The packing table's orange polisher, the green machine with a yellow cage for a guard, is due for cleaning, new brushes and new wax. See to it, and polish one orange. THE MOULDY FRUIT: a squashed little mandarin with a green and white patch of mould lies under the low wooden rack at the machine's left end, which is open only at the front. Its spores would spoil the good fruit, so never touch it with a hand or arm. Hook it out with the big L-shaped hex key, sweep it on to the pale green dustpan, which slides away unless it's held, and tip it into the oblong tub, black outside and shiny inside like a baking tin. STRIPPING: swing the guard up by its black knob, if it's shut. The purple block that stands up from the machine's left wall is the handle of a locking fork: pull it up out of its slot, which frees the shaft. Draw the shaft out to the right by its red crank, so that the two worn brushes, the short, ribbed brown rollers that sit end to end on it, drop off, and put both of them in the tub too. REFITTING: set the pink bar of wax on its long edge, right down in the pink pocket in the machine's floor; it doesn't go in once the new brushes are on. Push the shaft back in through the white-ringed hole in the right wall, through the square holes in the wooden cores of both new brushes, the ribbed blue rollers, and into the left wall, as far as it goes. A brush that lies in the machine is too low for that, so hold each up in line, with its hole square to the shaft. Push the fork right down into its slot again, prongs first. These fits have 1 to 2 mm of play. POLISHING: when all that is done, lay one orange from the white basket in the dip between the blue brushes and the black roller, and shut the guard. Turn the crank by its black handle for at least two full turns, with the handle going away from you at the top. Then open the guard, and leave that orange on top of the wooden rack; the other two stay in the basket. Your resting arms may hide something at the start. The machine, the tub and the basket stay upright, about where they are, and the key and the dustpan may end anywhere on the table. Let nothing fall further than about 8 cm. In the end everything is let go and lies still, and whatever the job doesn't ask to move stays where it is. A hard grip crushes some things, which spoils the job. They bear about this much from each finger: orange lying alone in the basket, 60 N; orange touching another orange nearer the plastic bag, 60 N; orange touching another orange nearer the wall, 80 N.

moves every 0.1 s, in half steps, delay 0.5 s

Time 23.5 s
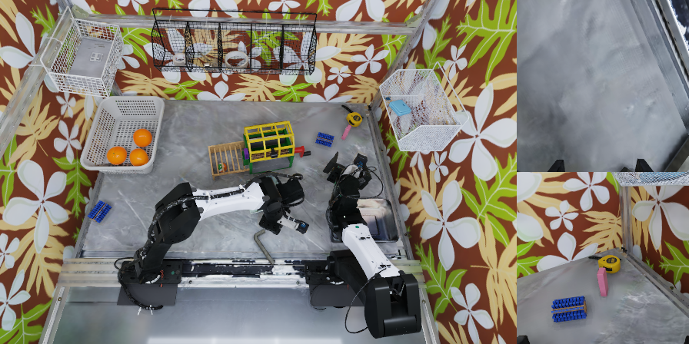C560 R579693375535513593592513463092 L520731325521597488447501415042

L477474451506526504500
L478474457506524504500
L479474465505520502500
L481474469505516502500
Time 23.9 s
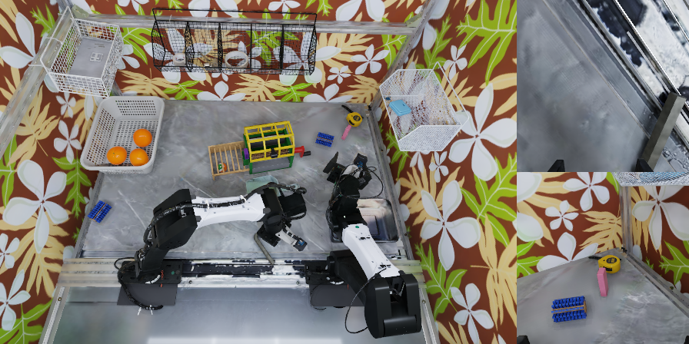C560 R579693375535513593592513463092 L519731314517598486433501426042

L480474474505514502500
L483474475505512502500
L483474475505512502500
L483474479503510503500
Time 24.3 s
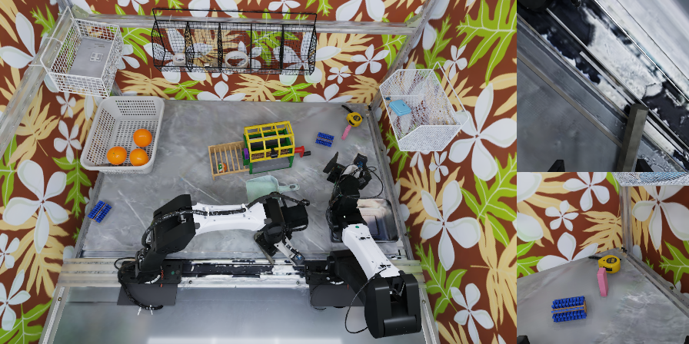C560 R579693375535513593592513463092 L518731308514598485425500434042

L483474479503510503500
L482474482503510503500
L484472483504508500500
L486474486504506500500
